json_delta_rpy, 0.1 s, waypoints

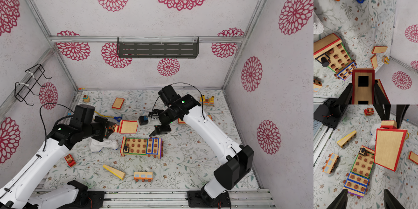R 237 -26 269, -2 66 -75, 93 29 23, 56. L 267 157 238, 54 -42 -73, 72 -23 66, 31. Camera -130 -65 890, 63 1 -77, 0 -100 -1

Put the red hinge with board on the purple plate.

{"right": {"position": {"x": -7.8, "y": 0.3, "z": -18.0}, "rotation": {"roll": -1.8, "pitch": 3.8, "yaw": 1.3}}, "left": {"position": {"x": -21.8, "y": -1.3, "z": 3.4}, "rotation": {"roll": 1.3, "pitch": -5.3, "yaw": -4.8}, "grip": 0.00}}
